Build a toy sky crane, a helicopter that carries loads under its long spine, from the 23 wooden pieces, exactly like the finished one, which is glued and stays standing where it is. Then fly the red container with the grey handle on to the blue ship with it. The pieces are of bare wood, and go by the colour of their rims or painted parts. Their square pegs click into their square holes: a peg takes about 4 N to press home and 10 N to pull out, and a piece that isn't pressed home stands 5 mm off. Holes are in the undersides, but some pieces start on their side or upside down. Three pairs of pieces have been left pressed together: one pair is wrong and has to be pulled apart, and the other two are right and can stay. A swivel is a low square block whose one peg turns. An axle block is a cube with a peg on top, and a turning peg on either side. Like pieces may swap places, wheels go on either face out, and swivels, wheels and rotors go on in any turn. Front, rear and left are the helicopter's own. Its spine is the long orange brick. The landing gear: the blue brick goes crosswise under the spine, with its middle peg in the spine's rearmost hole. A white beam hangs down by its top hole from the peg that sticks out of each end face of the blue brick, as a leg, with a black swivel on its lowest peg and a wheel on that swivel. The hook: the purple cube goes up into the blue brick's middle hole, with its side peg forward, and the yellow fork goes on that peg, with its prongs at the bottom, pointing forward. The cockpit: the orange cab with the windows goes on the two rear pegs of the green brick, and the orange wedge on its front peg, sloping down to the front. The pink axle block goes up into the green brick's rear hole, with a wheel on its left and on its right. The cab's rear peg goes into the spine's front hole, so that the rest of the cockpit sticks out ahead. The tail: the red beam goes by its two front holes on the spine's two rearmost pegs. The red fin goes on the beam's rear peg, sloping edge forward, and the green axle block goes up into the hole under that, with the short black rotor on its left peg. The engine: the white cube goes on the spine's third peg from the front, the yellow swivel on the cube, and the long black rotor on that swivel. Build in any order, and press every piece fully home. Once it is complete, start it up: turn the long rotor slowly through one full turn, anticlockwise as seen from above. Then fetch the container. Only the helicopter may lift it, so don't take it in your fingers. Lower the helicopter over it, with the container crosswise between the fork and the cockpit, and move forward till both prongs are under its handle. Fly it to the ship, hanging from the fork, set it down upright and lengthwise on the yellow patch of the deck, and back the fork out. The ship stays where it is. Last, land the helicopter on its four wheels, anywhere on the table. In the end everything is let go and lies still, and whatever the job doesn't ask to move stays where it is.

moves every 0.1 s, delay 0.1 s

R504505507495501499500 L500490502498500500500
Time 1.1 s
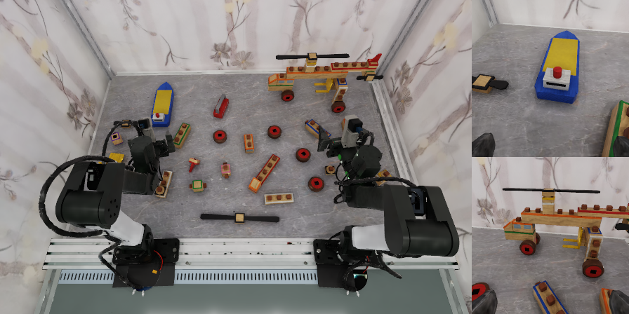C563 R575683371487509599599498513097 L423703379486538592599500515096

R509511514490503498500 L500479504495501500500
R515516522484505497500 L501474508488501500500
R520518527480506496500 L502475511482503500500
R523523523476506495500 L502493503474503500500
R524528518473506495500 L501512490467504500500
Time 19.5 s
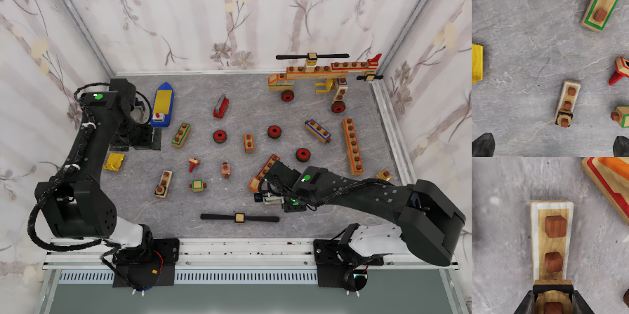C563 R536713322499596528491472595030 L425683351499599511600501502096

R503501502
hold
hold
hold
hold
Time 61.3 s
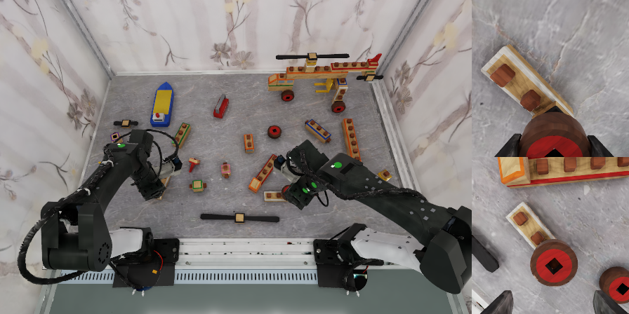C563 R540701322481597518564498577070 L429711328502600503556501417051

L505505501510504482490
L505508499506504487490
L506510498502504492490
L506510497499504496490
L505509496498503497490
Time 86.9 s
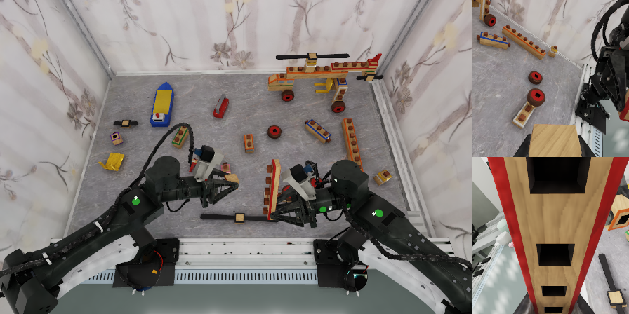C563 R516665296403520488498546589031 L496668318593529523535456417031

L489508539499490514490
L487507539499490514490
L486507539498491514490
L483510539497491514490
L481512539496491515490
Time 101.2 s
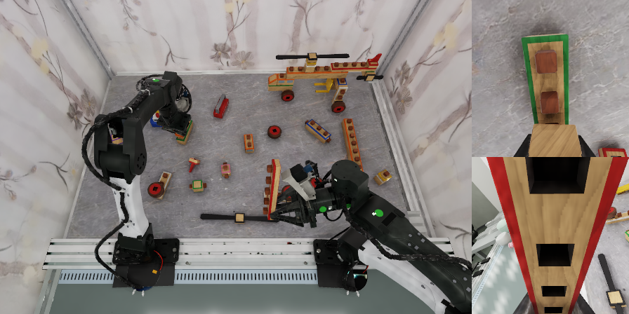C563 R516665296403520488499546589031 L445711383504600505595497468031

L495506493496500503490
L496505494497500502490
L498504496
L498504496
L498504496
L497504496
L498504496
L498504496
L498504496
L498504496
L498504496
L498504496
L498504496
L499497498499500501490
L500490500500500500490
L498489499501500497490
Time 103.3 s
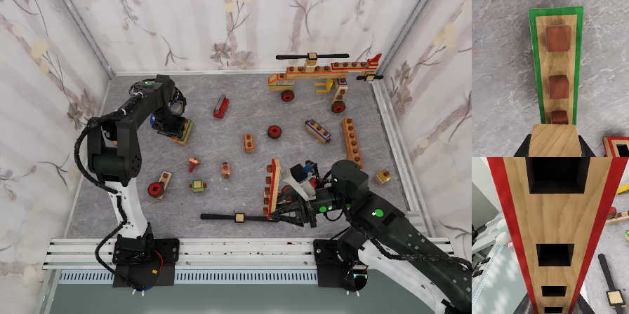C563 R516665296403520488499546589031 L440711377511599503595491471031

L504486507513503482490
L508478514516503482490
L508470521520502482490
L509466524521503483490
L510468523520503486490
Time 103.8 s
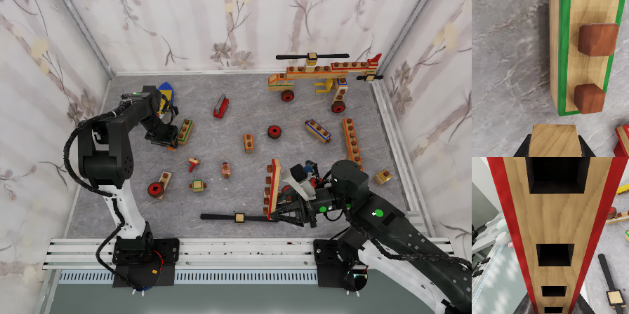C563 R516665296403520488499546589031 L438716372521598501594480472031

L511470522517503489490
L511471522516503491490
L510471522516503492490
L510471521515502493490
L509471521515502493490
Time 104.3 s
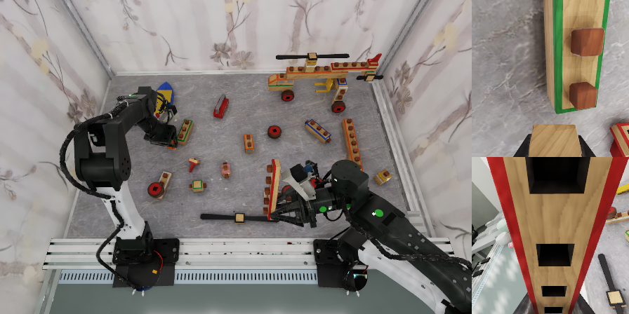C563 R516665296403520488499546589031 L438715373527596504592475471031

L508474518513502494490
L505481514510501495490
L503490509505501497490
L501497505
L500499503
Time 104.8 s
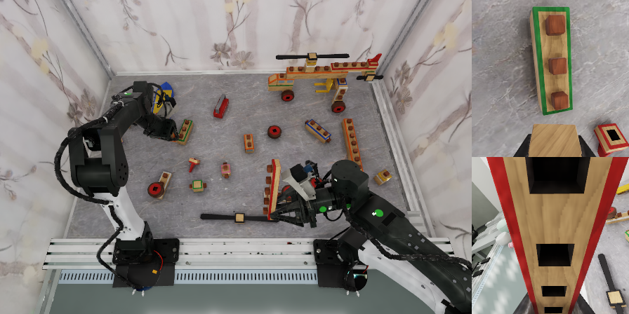C563 R516665296403520488499546589031 L440708377533593514590473467031

L500499502
L499500502
hold
L499502499
L500502499
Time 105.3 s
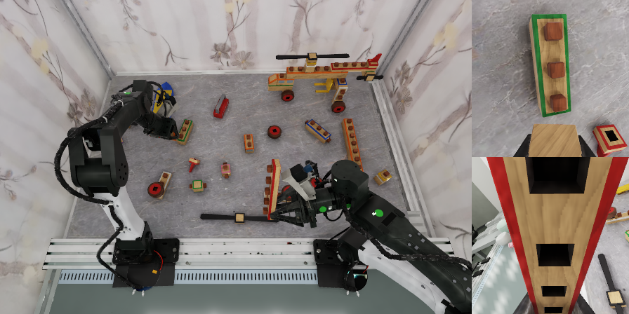C563 R516665296403520488499546589031 L441707378533593515590473466031

L499502499
L499502499
L500503498
L500503498
L500503498
L502503502499498500490
L504502505500496500490
L505503508500495500490
L506504509500494500490
L505503509500495500490
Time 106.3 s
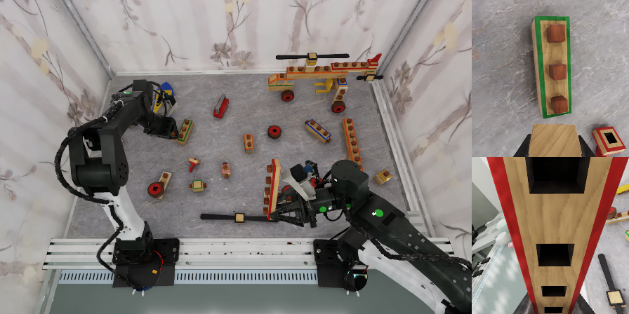C563 R516665296403520488499546589031 L441707379533593515591473469031

L506505508500496501490
L506507507
L506507507
L506508506
L504506505
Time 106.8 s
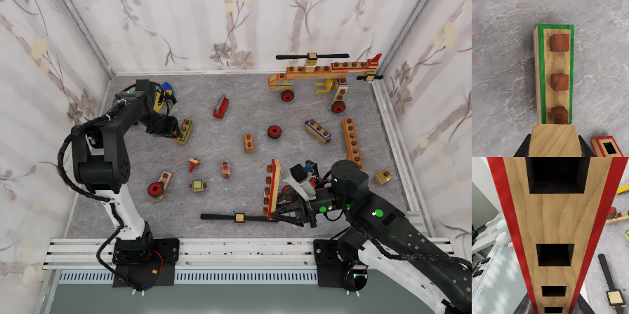C563 R516665296403520488499546589031 L442709380533593515592472472031

L504504504
L503503503
L503503502
L503503502
L503503502
L502503501
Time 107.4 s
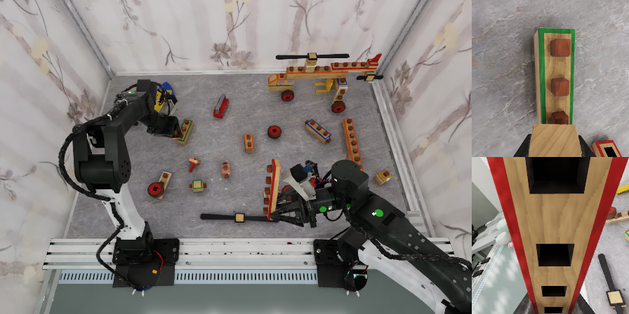C563 R516665296403520488499546589031 L442709381533593516592473472031

L501503501
L500503500
L500503499
L500502498
L500501498
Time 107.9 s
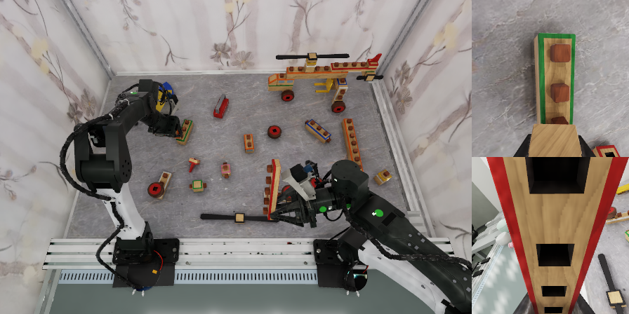C563 R516665296403520488499546589031 L443710382532593517593474473031

L500501498
L500501498
L500501498
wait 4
L503499501
L506499501501501500490
L506500501
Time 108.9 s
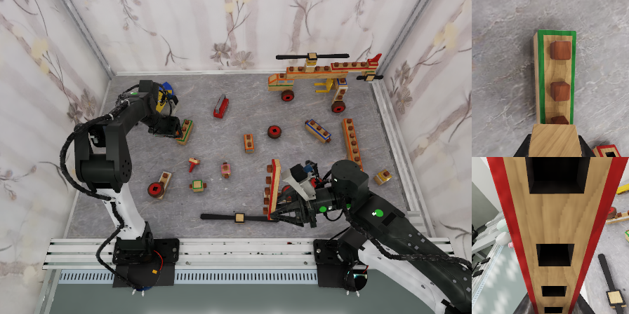C563 R516665296403520488499546589031 L443711381532593516592473473031

L506500503
L504499503
L503499504
L504499505
L503499505
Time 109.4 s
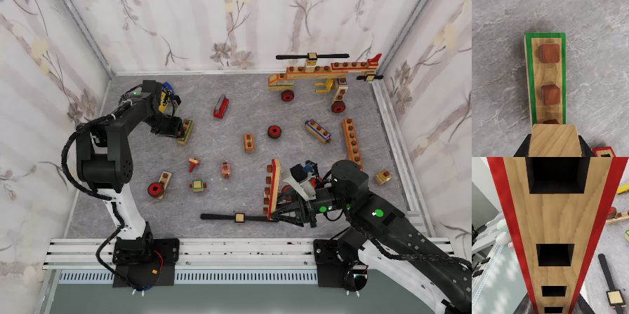C563 R516665296403520488499546589031 L445711381532593516592473472031

L502499505
L501499505
L501498504
L501498504
L501498504
L501498504
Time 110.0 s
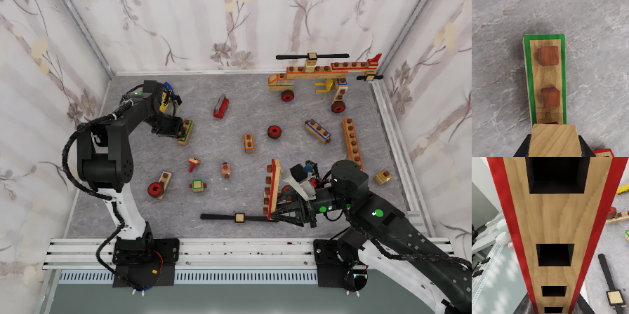C563 R516665296403520488499546589031 L445711381532593516592474472031

L501498504
L501498503
L500498502
L499498501
hold
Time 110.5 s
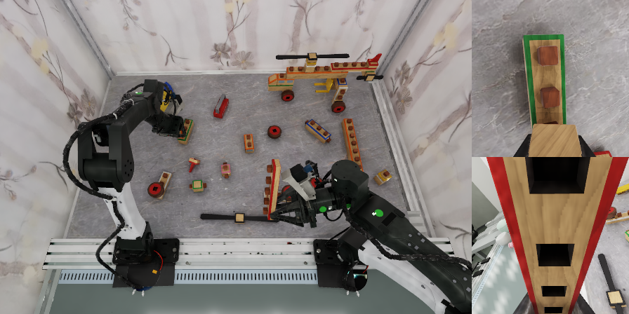C563 R516665296403520488499546589031 L446711382532593517592473472031

hold
L500500501500498500490
L501501501500496499490
L501503502500496499490
L502504502
L502505501
L502505499
L501506498498500503490
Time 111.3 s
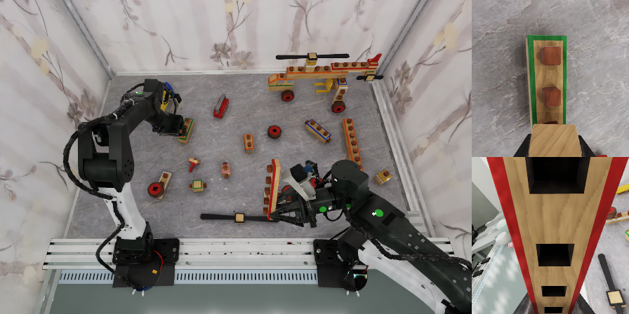C563 R516665296403520488499546589031 L446711383532593518593473475031

L501507498496500506490
L501507498493500510490
L500506497491500512490
L499506495489499515490
L497506492487499517490
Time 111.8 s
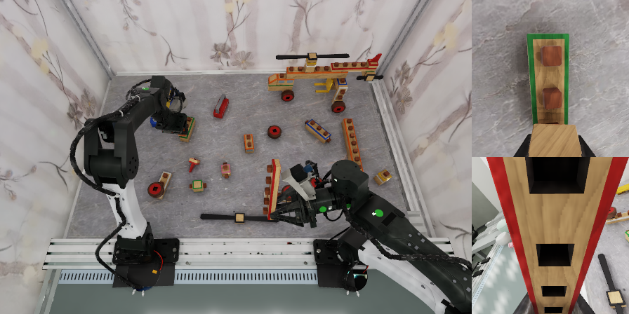C563 R516665296403520488499546589031 L447711385524596515595480475031

L495507490485499519490
L494507488485498520490
L492513484486498515490
L490517481488498511490
L490519480489498506490
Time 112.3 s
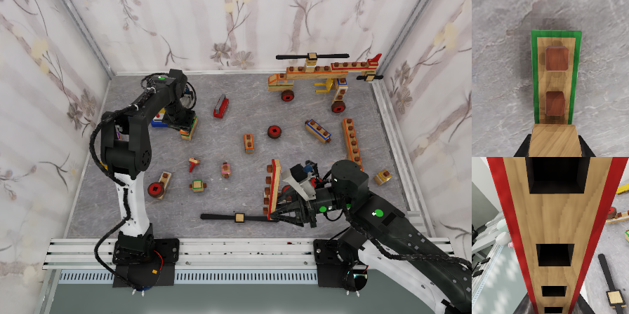C563 R516665296403520488499546589031 L449712387506600506597496476031

L491520479489499505490
L491520479488499502490
L491520479488499499490
L491520479491499501490
L493520479494499503490
L493520479493499507490
L493520479491499510490
L491520480486499509490
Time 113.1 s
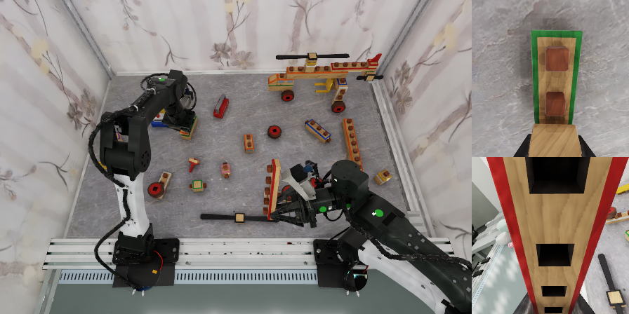C563 R516665296403520488499546589031 L449712387504600508597498476031

L491520480483499507490
L491519480483499502490
L491519479486499497490
L492517479491499496490
L493515480496499496490
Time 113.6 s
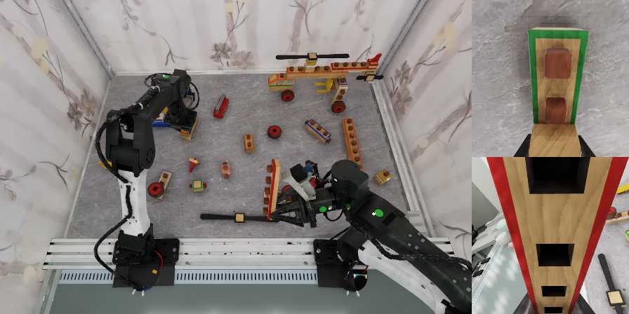C563 R516665296403520488499546589031 L449714387502600502597499476031

L493516480497499501490
L494516480497499505490
L494516481492500505490
L492516481488499503490
L492508485490499502490
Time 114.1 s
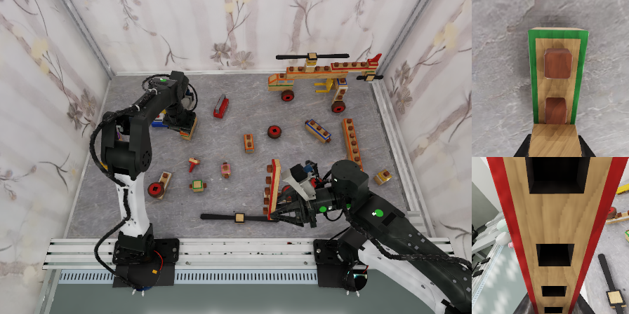C563 R516665296403520488499546589031 L449713386503600506597498476031

L493501488493499502490
L495498488495499502490
L495494490496499501490
L495494492497499501490
L495495494
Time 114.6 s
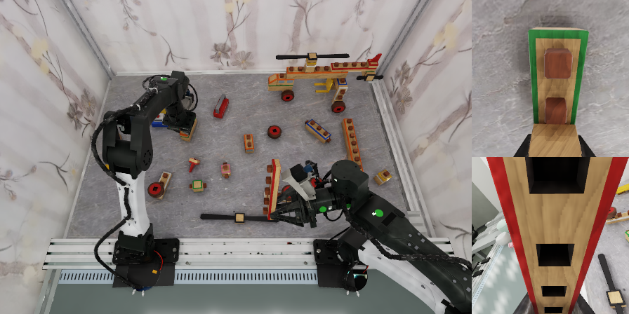C563 R516665296403520488499546589031 L448713385503600503597498476031

L496496495
L496496495
L496496495
L496497495
L496497495
L497497497
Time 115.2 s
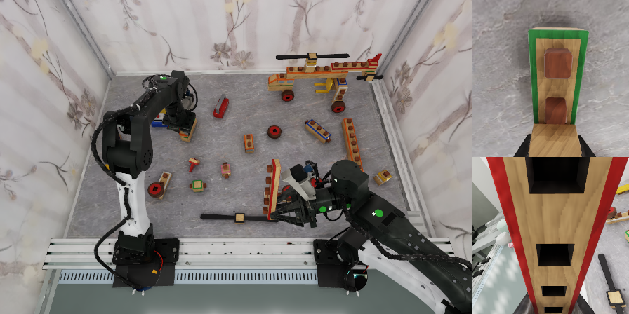C563 R516665296403520488499546589031 L448713385502600502597498477031

L498497498
L498497499
L498497500
L499497501
L499497501
L499497501
L499497500
L499497500
L500498500
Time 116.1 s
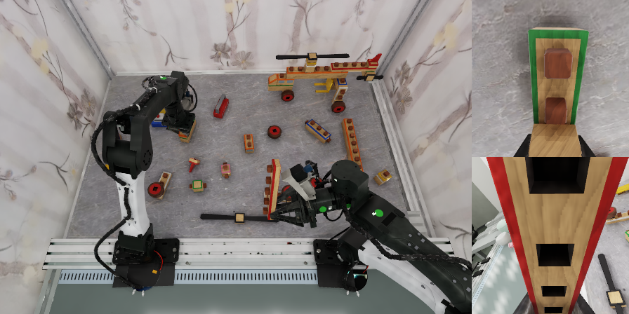C563 R516665296403520488499546589031 L448713384502600500597498477031

L500498500
hold
hold
hold
R488499507497498501490 L500505500
R477497514494496503490 L500508500
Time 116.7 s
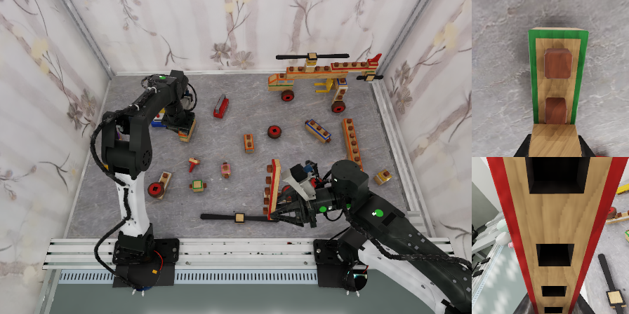C563 R516664296403520488499546589031 L448712384502600501597498477031

R465501520491494504490 L500508500500500500519
R460500519491492506490 L500508500500500500519
R460495517494491509490 L500506501500500500518
R462496513495490510490 L500495500
R463496510496490512490 L500485499
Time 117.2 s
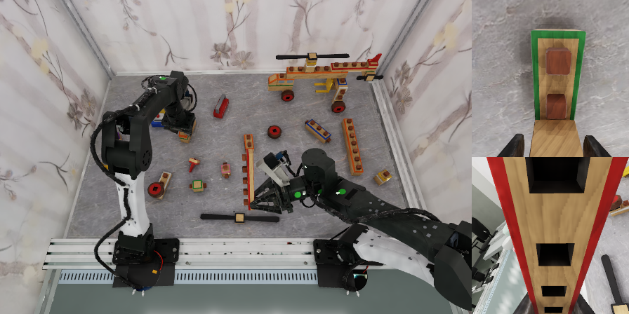C563 R503673305404520479496563578031 L448713384502600501597498477049

R466495507498490512490 L499479499
R470495504499491512490 L503466496501501497509
R475494502500491512490 L507459492502501494509
R482491500502493511490 L508466490500501494505
R489488499503495509490 L514468484501503489500
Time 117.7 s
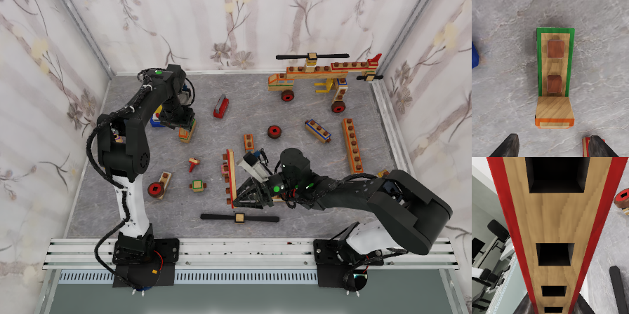C563 R492681308406513468486571569031 L448703383503600504597498477057

R494483498504497508490 L520471479501504485500
R495485498504497506490 L523474475500505483500
R495489498503498504490 L525473473501506481500
R496492499502498503490 L526474472501507480500
R496492499502498503490 L526478473501508481500
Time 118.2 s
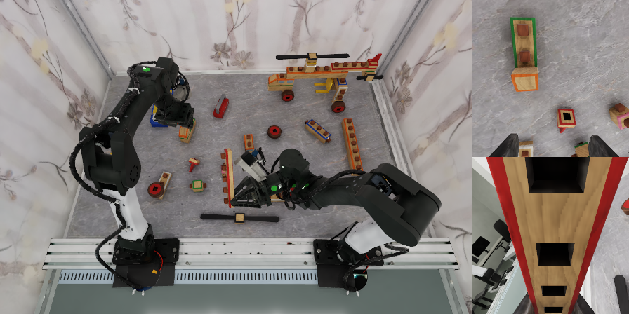C563 R491679308406508466481569570031 L453689376519598508595484474057

R496494500502499502490 L526476473502508480500
R497498500 L527475472503509480500
L526476473503509480500
R500502501 L526475472503509480500
L526474471504510479500
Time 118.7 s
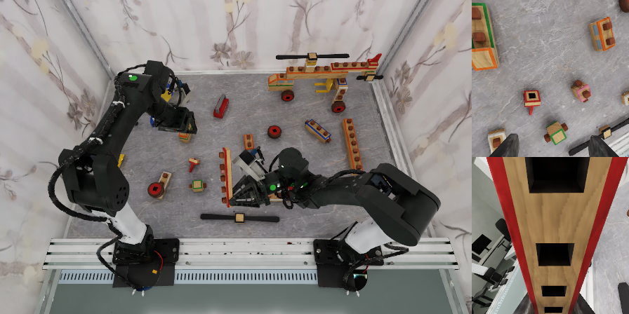C563 R490677307407507465478567571031 L460677363541591511587464467057

L525477472503510480500
L524476471504510479500
L524475470505510479500
L523477472505510480500
L523474472506511479500
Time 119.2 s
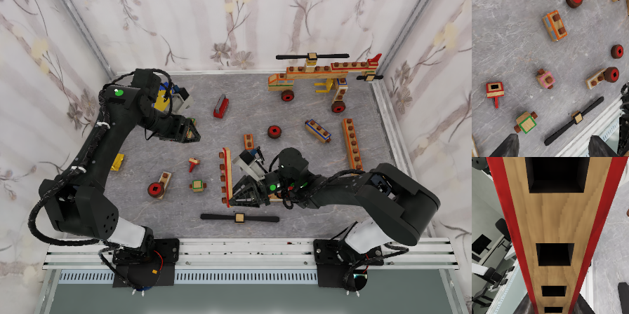C563 R490677307407507465478567571031 L465668351557581511577451460057

L523474471507512478500
L521477472506512479500
L520477470506512479500
L520476469507512478500
L518480472506512480500
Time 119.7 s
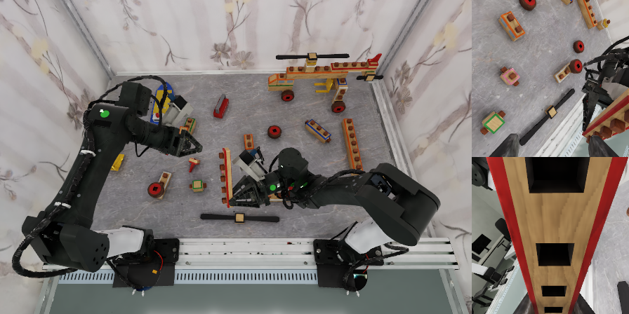C563 R490678307407507465479567571031 L470660338573567510562440450057

L518489469508512478500
L518498467508514477500
L515503473507512480500
L514501479508512481500
L513501484509511482500
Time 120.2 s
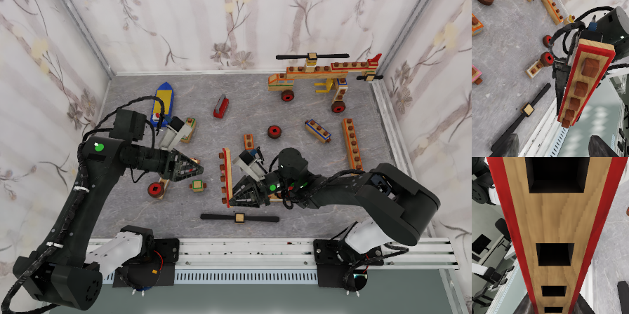C563 R490678307407507465479567571031 L473660323586551506545432442057

L512504484508511483500
L511502485508510484500
L510497491507509487500
L512496496506508489500
L514495500504507491500
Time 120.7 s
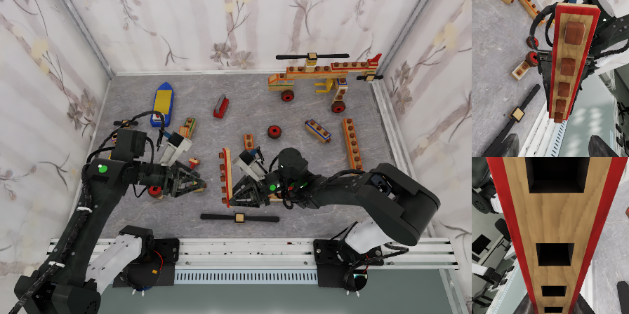C563 R490678307407507465479567571031 L474663317592540503533431435057

L515498499503506492500
L515497499502505493500
L515497500502505494500
L514497501501504494500
L513499502501504495500
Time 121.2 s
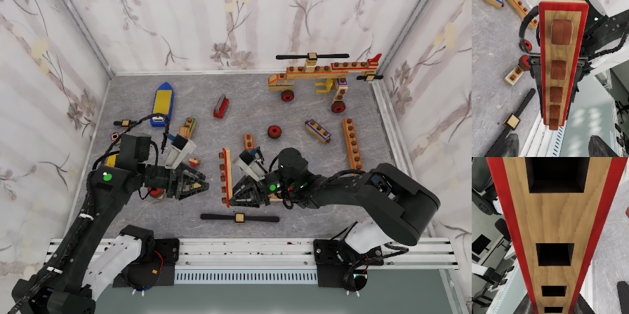C563 R490678307407507465479567571031 L478664315593536502527431433057

L510500503501503496500
L507498504502503497500
L506498504502503498500
L505499503502503498500
L505499502502503498500
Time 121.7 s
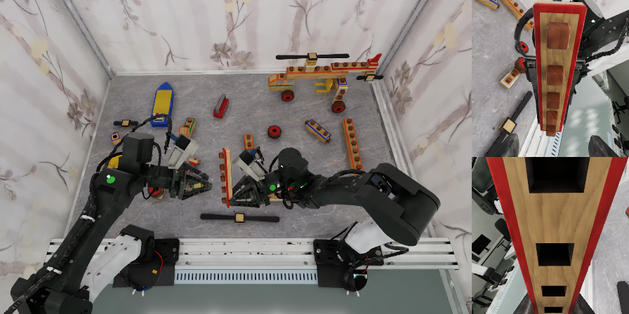C563 R490678307407507465479567571031 L479664315594534501526430433057

L505499502502503498500
L504499501502503498500
L503500501
hold
L501500498
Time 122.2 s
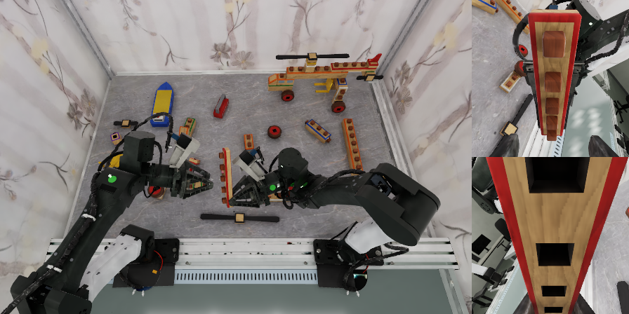C563 R490678307407507465479567571031 L480664316594533501524432431057

L500498497
L500498497
L500499498
hold
hold
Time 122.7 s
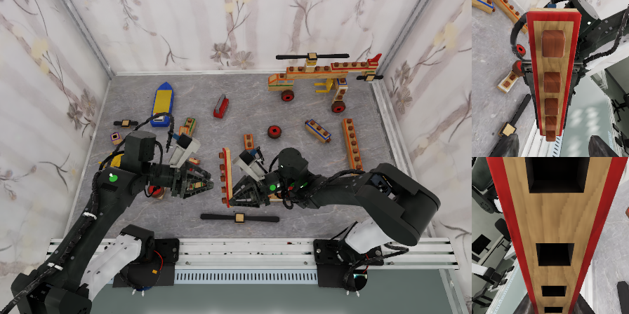C563 R490678307407507465479567571031 L481663316595532499522432431057

hold
L507504501
L515508502498500500500
L519509503
L518507508499497501500
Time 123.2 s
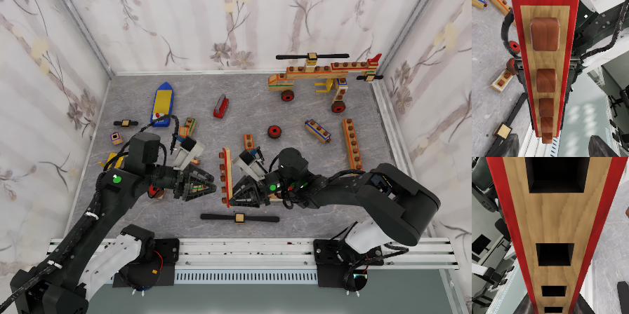C563 R490678307406507465479567571031 L483665313595531495519430431057

L512502512501495501500
L511501513502494501500
L510502512502494501500
L510503510501494501500
L507501511501494501500
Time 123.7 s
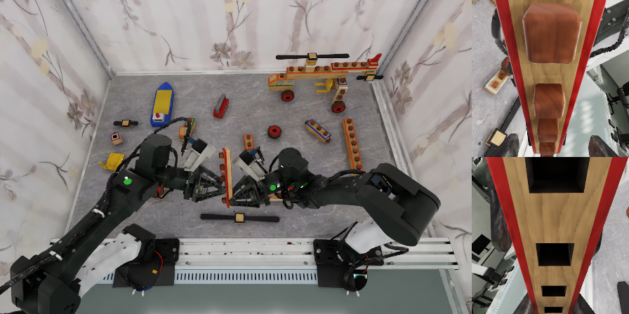C563 R490678307406507465479567571031 L489667313595531493518430431057

L506501511501494501500
L507502511501495501500
L509503509501495501500
L508502509501495500500
L505501509502495500500
